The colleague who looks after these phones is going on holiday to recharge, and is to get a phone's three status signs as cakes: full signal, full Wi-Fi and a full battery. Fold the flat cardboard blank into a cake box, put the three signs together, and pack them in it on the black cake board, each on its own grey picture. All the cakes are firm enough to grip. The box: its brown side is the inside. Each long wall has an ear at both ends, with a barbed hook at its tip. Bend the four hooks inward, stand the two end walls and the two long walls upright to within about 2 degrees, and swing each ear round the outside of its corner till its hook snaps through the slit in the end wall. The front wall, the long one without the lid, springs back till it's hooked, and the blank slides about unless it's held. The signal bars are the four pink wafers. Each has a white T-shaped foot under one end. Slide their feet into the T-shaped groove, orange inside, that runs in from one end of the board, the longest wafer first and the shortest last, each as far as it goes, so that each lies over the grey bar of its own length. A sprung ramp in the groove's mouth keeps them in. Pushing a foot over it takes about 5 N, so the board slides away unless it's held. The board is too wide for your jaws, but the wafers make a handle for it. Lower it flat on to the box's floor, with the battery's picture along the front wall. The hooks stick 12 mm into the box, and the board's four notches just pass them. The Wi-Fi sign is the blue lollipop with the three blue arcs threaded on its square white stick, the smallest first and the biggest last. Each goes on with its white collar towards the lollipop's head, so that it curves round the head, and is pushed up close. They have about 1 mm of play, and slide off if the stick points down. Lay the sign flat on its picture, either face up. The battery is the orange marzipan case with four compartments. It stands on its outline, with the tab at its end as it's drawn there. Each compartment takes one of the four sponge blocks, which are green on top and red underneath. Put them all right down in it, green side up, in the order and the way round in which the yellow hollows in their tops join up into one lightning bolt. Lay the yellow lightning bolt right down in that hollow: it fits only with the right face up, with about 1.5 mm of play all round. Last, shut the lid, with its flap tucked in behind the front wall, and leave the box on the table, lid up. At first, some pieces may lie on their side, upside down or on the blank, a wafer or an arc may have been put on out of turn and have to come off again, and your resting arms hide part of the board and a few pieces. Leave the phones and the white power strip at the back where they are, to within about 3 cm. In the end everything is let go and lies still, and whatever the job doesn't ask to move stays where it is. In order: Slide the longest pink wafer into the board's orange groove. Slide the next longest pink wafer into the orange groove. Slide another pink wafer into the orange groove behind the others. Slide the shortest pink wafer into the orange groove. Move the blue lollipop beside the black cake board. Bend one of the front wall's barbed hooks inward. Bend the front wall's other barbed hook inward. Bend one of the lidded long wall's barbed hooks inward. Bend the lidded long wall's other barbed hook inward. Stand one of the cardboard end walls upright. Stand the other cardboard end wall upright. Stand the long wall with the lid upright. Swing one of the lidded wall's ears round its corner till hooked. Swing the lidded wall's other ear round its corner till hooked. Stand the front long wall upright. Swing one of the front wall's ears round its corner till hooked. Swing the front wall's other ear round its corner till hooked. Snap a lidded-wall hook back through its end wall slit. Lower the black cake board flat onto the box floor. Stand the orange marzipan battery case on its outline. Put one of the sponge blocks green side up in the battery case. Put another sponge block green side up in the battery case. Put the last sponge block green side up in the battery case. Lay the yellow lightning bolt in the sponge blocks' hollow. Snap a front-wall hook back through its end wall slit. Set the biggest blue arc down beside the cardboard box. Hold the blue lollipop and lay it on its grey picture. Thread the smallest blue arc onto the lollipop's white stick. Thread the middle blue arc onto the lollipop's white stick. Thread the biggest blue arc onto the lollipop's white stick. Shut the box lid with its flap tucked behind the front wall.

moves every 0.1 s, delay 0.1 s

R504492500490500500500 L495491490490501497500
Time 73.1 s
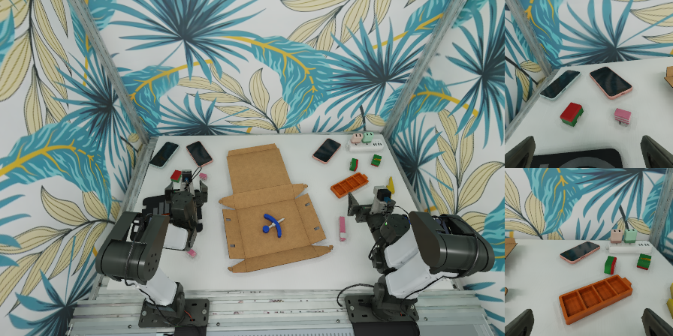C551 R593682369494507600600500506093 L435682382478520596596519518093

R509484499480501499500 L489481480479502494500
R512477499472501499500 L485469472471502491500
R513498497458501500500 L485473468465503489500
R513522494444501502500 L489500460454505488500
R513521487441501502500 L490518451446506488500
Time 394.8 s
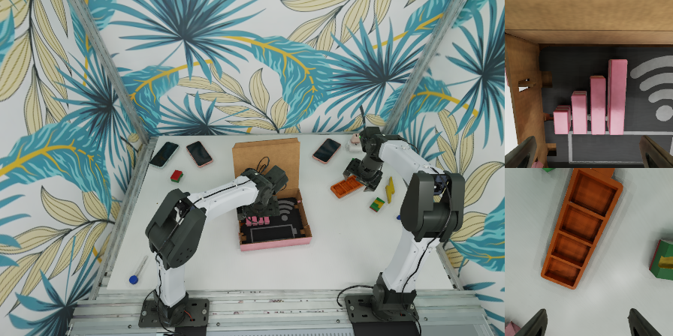C551 R593691384500599515578509439070 L500695356498597524599499512091

R511514523490528503509 L501488499
R510513520490527503506 L502489500
R508520513492521502505 L503493500
R506528507493516502500 L502497500
R505523499494511502500
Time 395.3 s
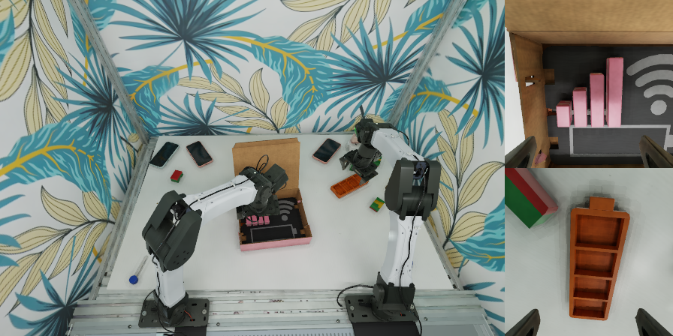C551 R596698397501600506554505416083 L500692355499597525599498512091

R504515499496507501500
R505506501498504501500
R504503501499503500500
R505503501
R505503501
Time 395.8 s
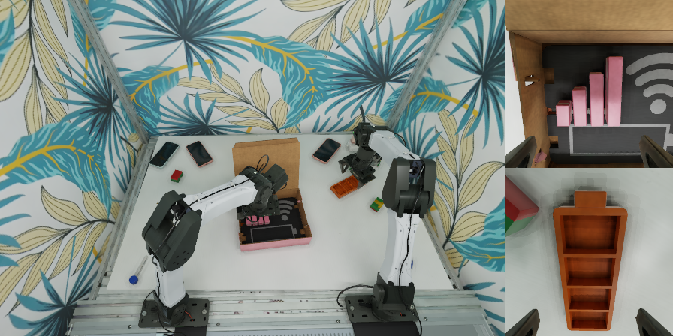C551 R596702397500600503548502413083 L500692355499597525599498512091

R504503501
R503503500
R501502499
hold
hold
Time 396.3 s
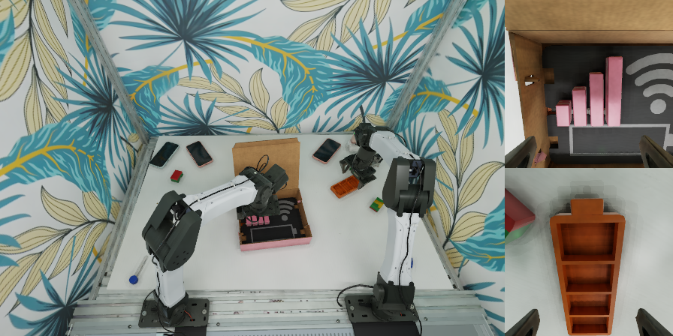C551 R597703397500600502547502412083 L500692355499597525599498512091

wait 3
R499508500
R498516499
R498521499
R498525498
R499523499
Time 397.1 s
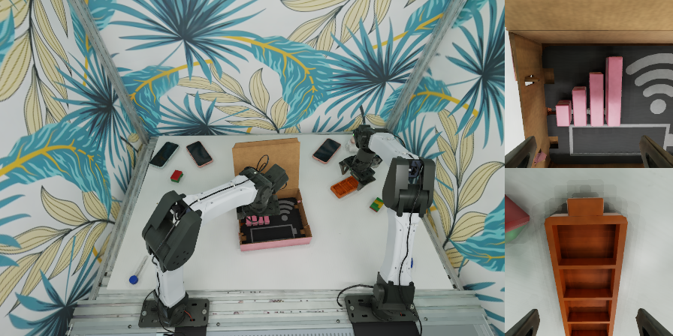C551 R597706397500600502546501411083 L500692355499597525599498512091

R499520500
R499514500
R499509500
R499506499
R499506498
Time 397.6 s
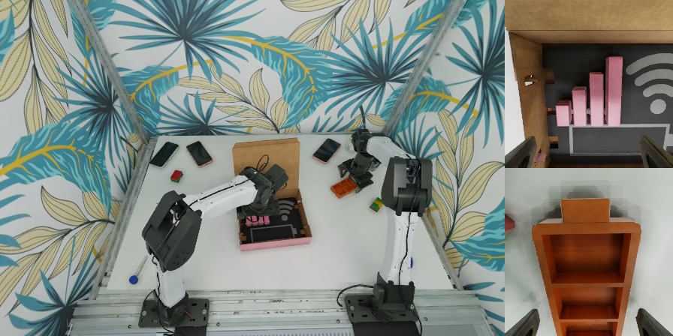C551 R597710397500600502546502411083 L500692355499597525599498512091

R499506497
R499506497
R499505497
R499503499
R500501499
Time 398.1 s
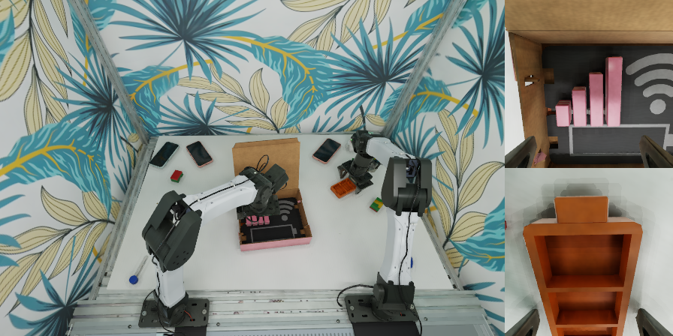C551 R597711397500600502546502411083 L500692355499597525599498512091

hold
hold
hold
hold
R500499500500500500484
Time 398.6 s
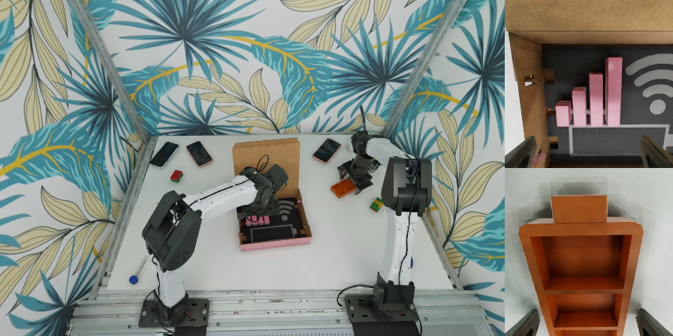C551 R597712396500600502546502411083 L500692355499597525599498512091

R500499500500500500484
R500499500500500500491
hold
hold
hold
R500499500500500500483
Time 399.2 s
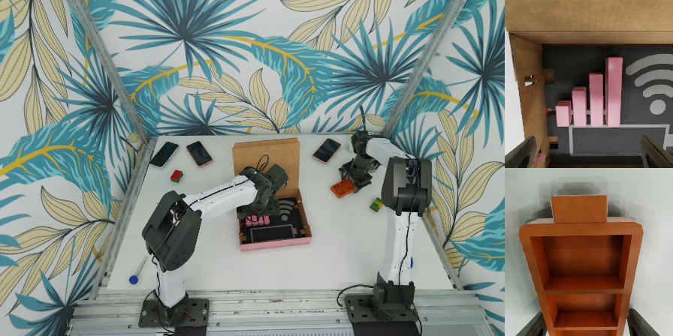C551 R597712396500600502546502411068 L500692355499597525599498512091

R500499500500500500483
R500499500500500500491
R500499500500500500493
R500499500500500500493
R500499500500500500493
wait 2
R500482500
R500465500
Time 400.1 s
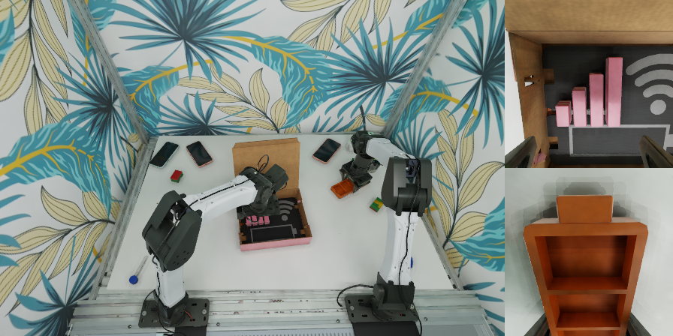C551 R597712396500600501546501411058 L500692355499597525599498512091

R500450501
R500441501
R498449493501501500490
R496458484500502500490
R493472474500505500490
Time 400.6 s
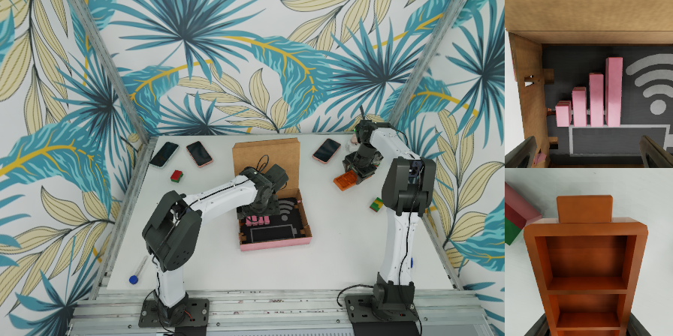C551 R597699397500600501546501411058 L500692355499597525599498512091

R490482471501507500490
R487490467502509500490
R487494471504510500490
R487496472506512500490
R487496473507513500490
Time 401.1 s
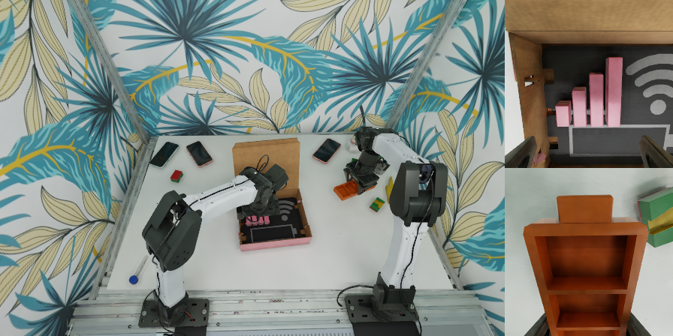C551 R594696383500600495539496408057 L500692355499597525599498512091

R486497471507514500490
R484497469507515500490
R483499466507516500490
R483500463507517500490
R483502460507518500490
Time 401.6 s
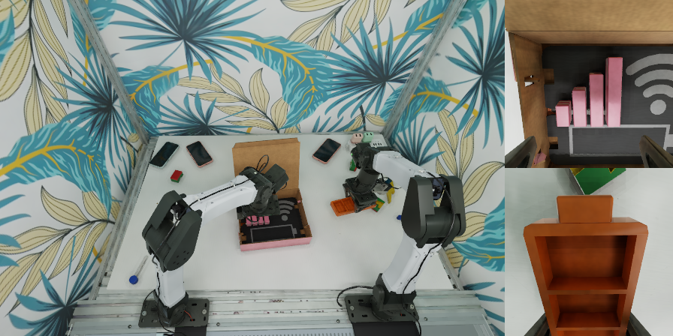C551 R588699364500600496522496403057 L500692355499597525599498512091

R482503458506519500490
R485512467506516500490
R489520478505514500490
R494517493505510500504
R497508503505506500490
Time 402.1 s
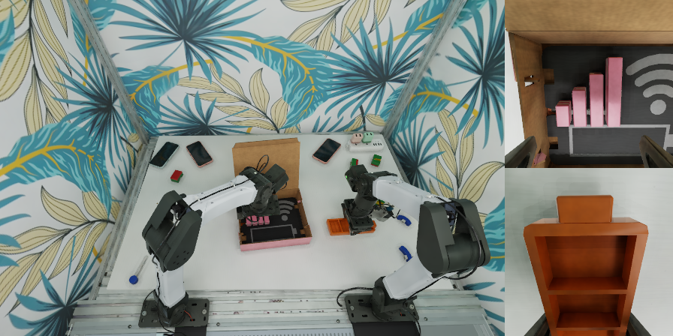C551 R582704346501600496505496400057 L500692355499597525599498512091

R498499509506503500493
R499498508505501500493
R499498504503501500493
R499498503
R500498501
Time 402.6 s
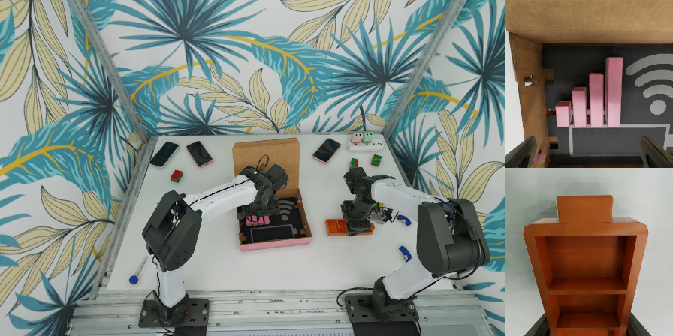C551 R582706347500600499500499400057 L500692355499597525599498512091

R500498501
R500498500
hold
hold
hold
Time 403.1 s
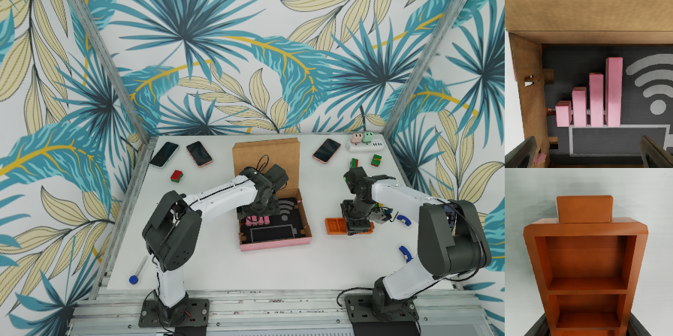C551 R581705348500600501500501400058 L500692355499597525599498512091

hold
R501509500
R501517500
R501520500
R501520502
R501514504
R501509504
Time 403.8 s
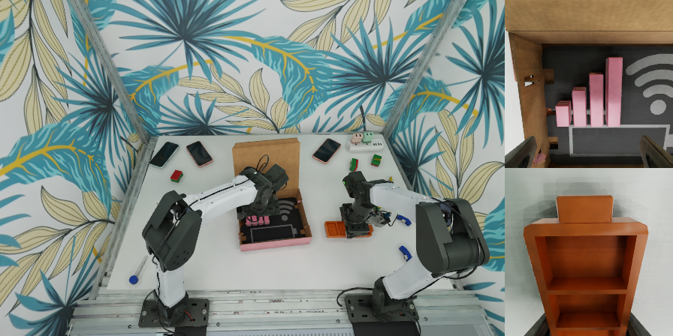C551 R582709347500600501500501400058 L500692355499597525599498512091

R501506503
R501506501
R501506500
R501505499
R501503499
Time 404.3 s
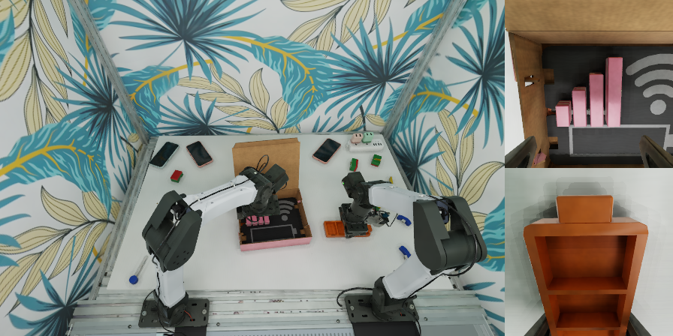C551 R581711348500600502500502400058 L500692355499597525599498512091

hold
hold
hold
R500500499500499500514
R500500500500499500512
R500500500501499500508
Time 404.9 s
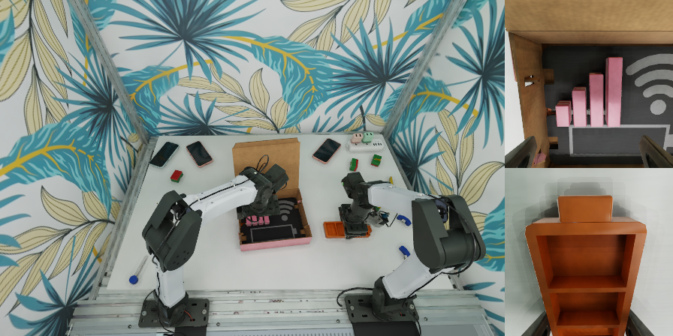C551 R581712348500600501500501400065 L500692355499597525599498512091

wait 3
R500498501
R500498501
R500489500
R500480500
R500472500
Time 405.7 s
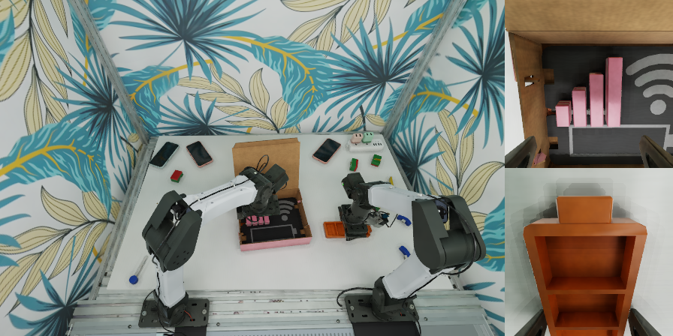C551 R582711347500600501501501400069 L500692355499597525599498512091

R500468502
R500466502500494499500
R500466499498487499500
R501475497498470499500
R502484496498455499500
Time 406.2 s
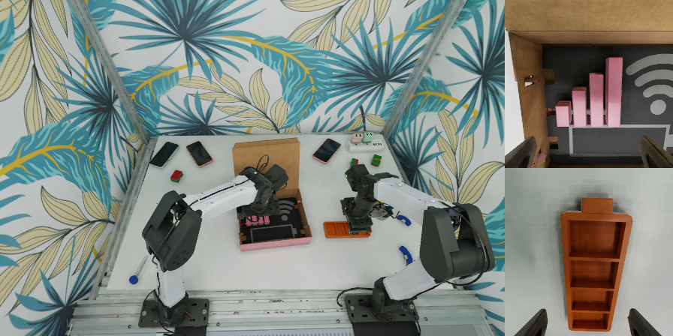C551 R582701349501600503508503400069 L500692355499597525599498512091

R502492495498444499500
R502494498499438499500
R502494501500435499505
R502494503500434500505
R502494503501434500500
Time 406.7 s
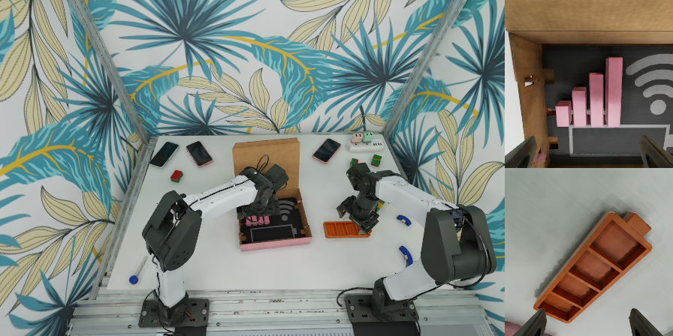C551 R582699347500600501563500422071 L500692355499597525599498512091

R502494504501433500500
R501494504501433500500
R500493504501433500500
R500493504501433501505
R500493505501433501505
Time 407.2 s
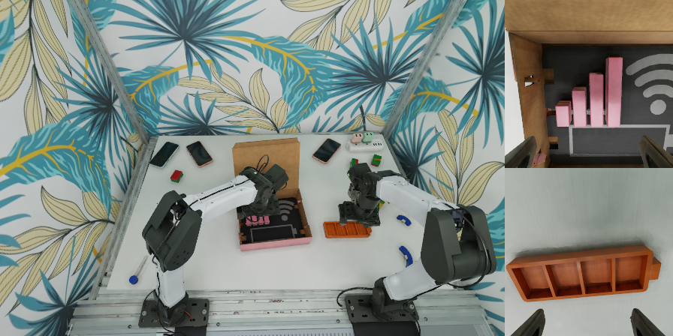C551 R583699347500600499600500499075 L500692355499597525599498512091

R500493505501433501500
R500493506501433502500
R499493505501433502500
R499493505501433502500
R498493505501432502505
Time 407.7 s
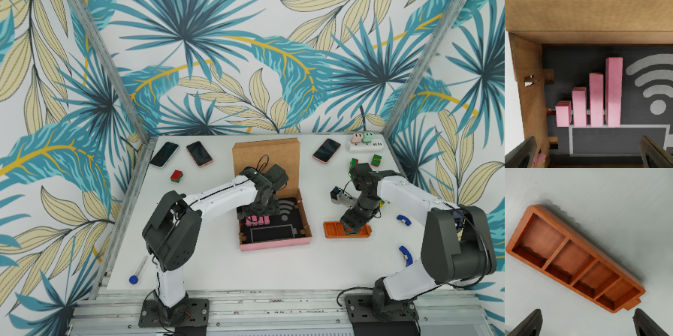C551 R584699346501600498570501571078 L500692355499597525599498512091

R498493505501432503505
R498503505501444503500
R498514505502457503500
R496513505502473503500
R496510502500484503500
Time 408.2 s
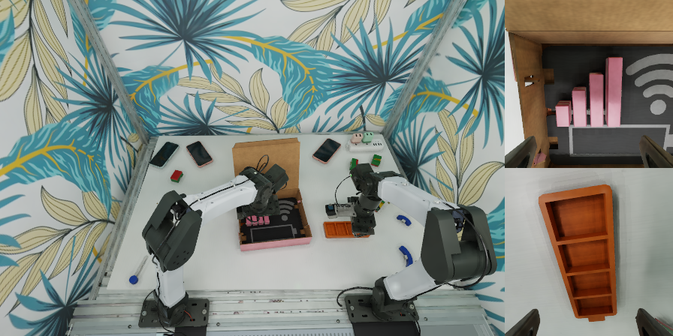C551 R585701347502600499509501600083 L500692355499597525599498512091

R496504504500492503500
R496503503500496503500
R496503501499498503500
R496503500499499503500
R496502499498500503500
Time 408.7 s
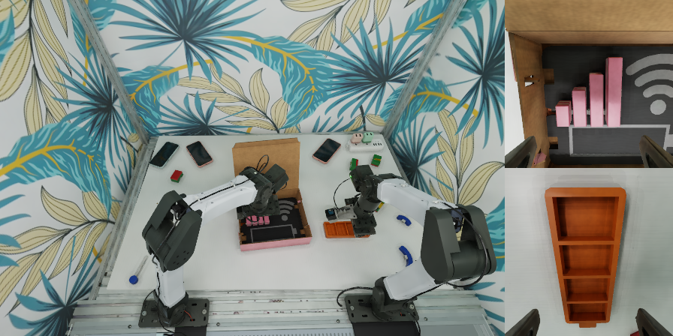C551 R585702348502600501499499600083 L500692355499597525599498512091

R496501499
R496500499
R497499500
hold
hold
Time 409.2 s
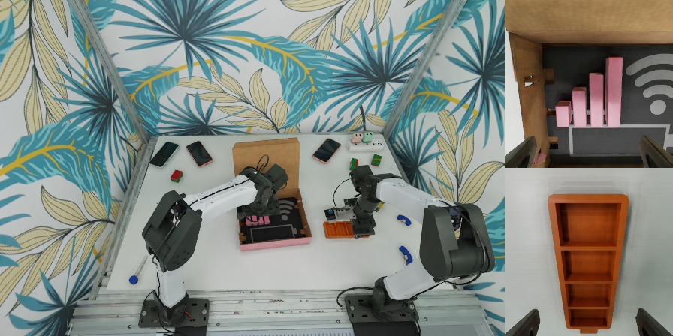C551 R584703347499600499499501600083 L500692355499597525599498512091

hold
hold
hold
hold
hold
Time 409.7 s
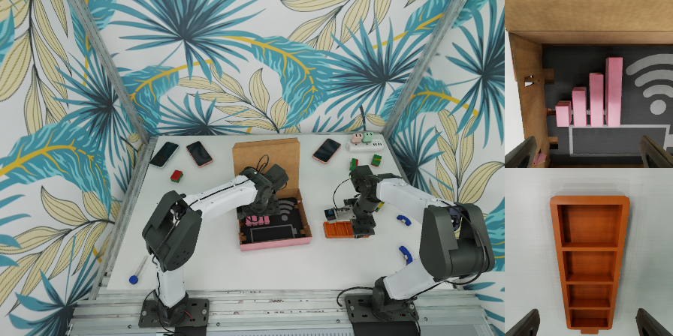C551 R584703347499600498499501600083 L500692355499597525599498512091

hold
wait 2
R500509500500502499500
R501517499
R501522499
R502524498
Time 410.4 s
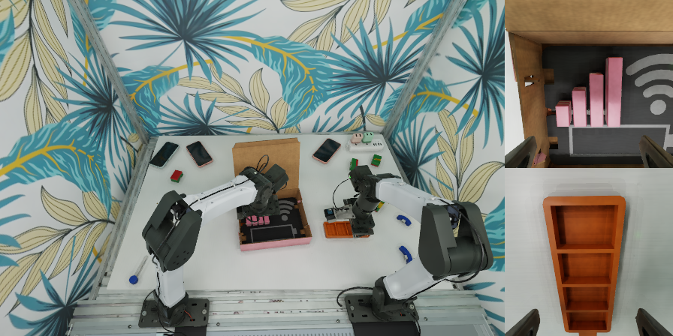C551 R584704348499600498500502600083 L500692355499597525599498512091

R501521499
R501518501
R501513500
R502509500
R502506499
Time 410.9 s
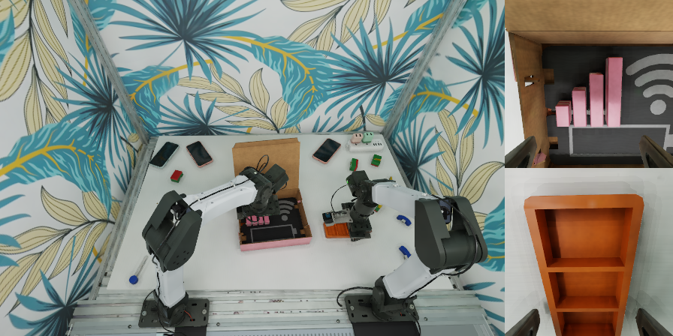C551 R584710348499600498500502600083 L500692355499597525599498512091

R502505497
R502505496
R502505495
R502504496
R501502498
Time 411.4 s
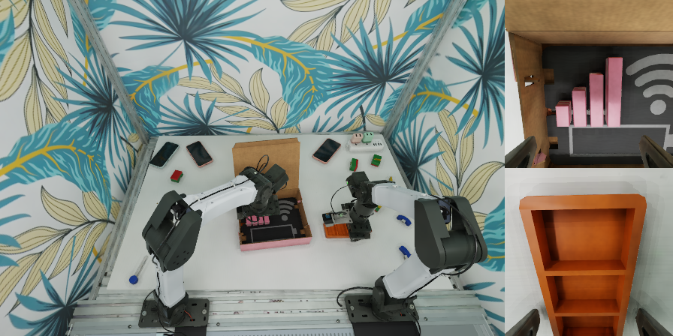C551 R584711347499600499500501600083 L500692355499597525599498512091

hold
hold
hold
hold
hold
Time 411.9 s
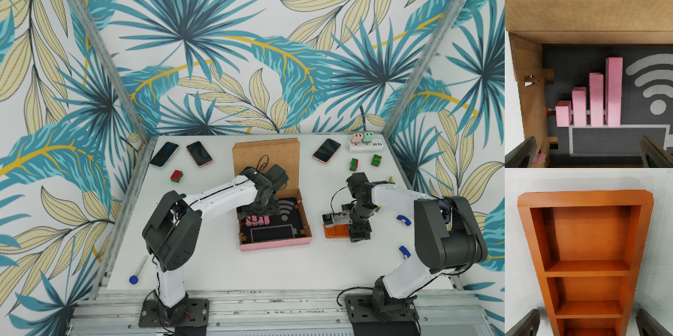C551 R584712347500600499501501600083 L500692355499597525599498512091

R500500500500501500484 L496489499
R500500500500501501484 L491479499501501500500
R500500500500500501475 L475476495503504500500
R500500500500500500482 L461475491504507499500
R499500500500500500491 L444475487506509499500
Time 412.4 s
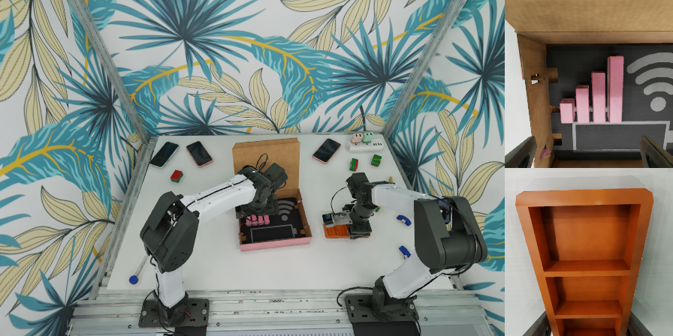C551 R584712347500600499501501600058 L497690354499597525599498510091

R499500500500500500493 L439478487506511499500
R500479500500500500493 L439481487506514500500
R500457500500500500493 L441483486506516500500
R496440500 L438484484506517499500
R492431502 L436484482506519499500
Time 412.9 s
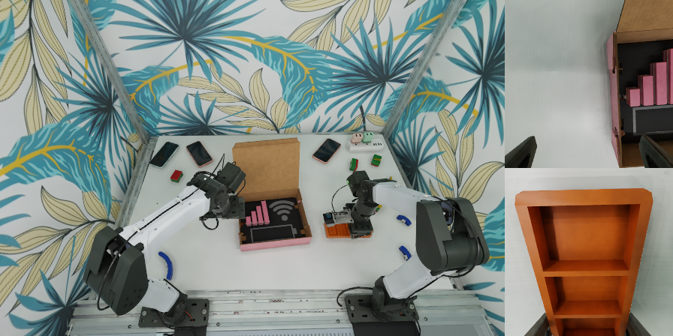C551 R584706347500600498501502600057 L470681349500595532600499503091

R468451495500498500490 L434483482507521499500
R446472488497497500490 L434484480506523500500
R429488486496497500504 L445487480505524500500
R425491492497500500500 L457490481504525500500
R425492499499503500500 L484497486502523499500
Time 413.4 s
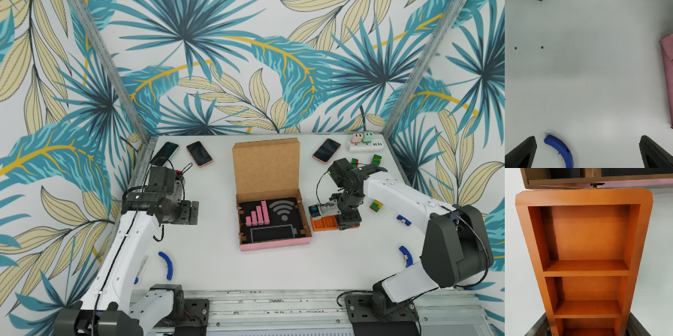C551 R565692346499600500492500600057 L438673343502591541600500494091

R424491502500504500500 L502500491501519498500
R425490501501504500490 L514500496502516497500
R426490501501503500504 L512499497502510497500
R432491500501503500500 L510499498502507497500
R437492500 L509499498502505497500
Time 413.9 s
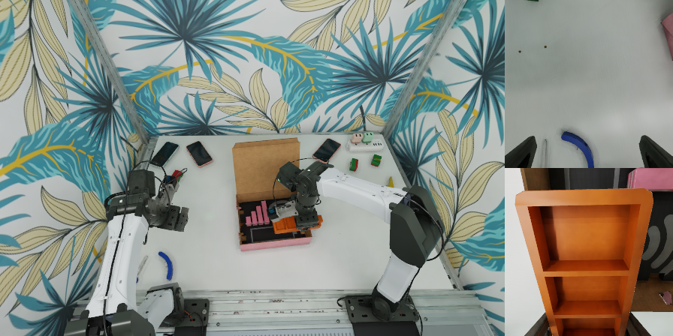C551 R536691345499600499488501599057 L433673341507592539598501481091

R455503500500503499490 L507499498502504497500
R470514500 L505500499501502498500
R488514500500502499504 L502500500
R493506503
R494500504502501502500
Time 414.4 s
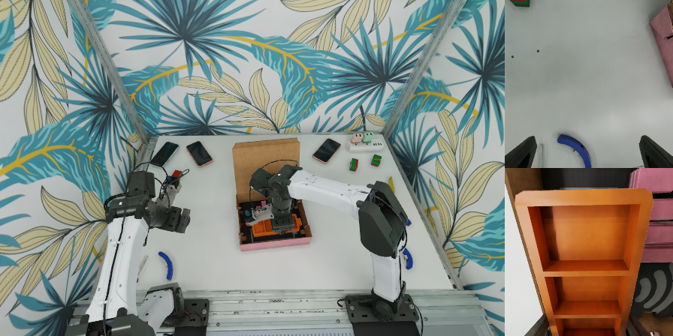C551 R518694344501600497489503599057 L436673340511591541597498477091

R496499503
R496499502
R497499502502500501490
R497499501
R498499501501500500504
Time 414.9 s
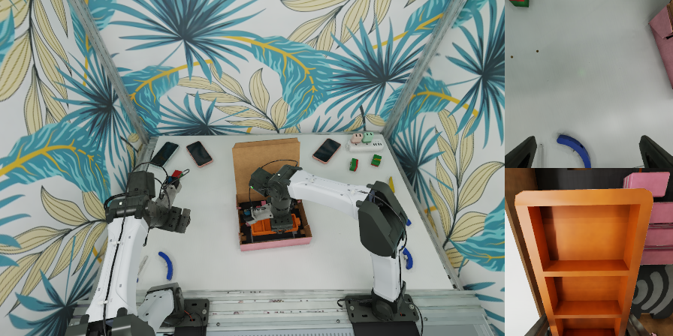C551 R517694345500600499490501600057 L436673340511591541597498477091

hold
hold
hold
R500501498500500499490
R500503496
R500511496500501499504
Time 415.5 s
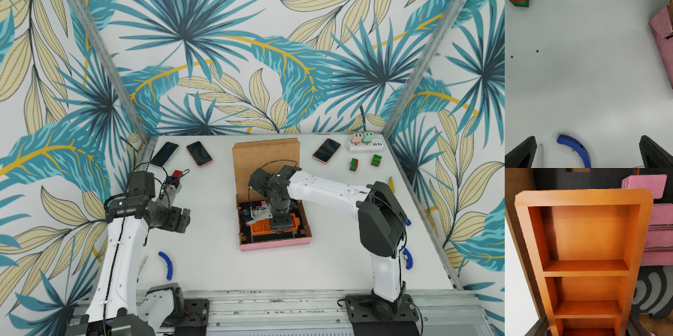C551 R517694345500600500490500600057 L436673340511591541597498477091

R501519497
R502525498
R500527501
R498524502500500500490
R497521503
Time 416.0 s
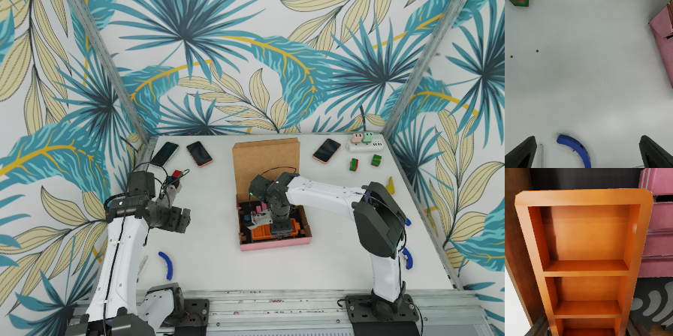C551 R518701343501600499491501600057 L436673340511591540597498477091

R498517503500500501504
R499515502
R500515501
R501516501
R501513500
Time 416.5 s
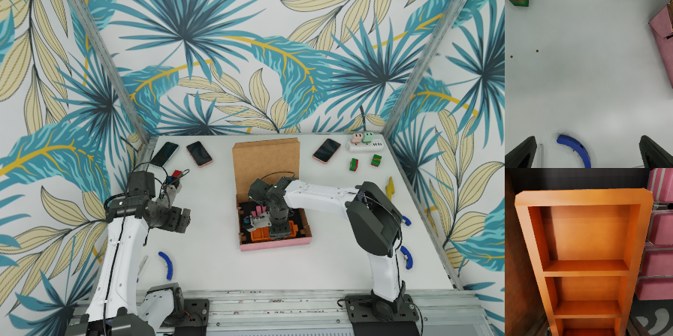C551 R517706344500600500491500600057 L436673340511591540597498477091

R501509500
R501506501500500500490
R502505500
R502505500499500499504
R502504500
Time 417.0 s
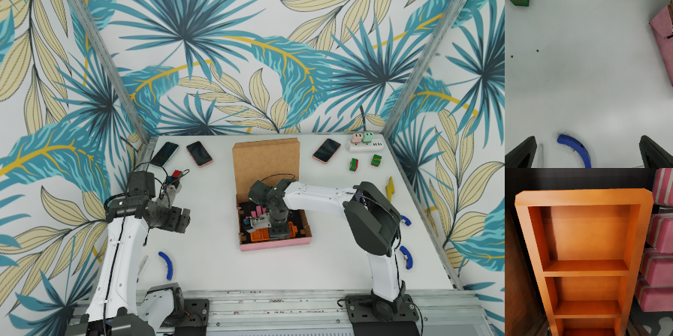C551 R517707344500600500491500600057 L436673340511591540597498477091

R502504500
R502503500
hold
hold
R501501500500500500490
R501500501500500500514 L495506517499501500500
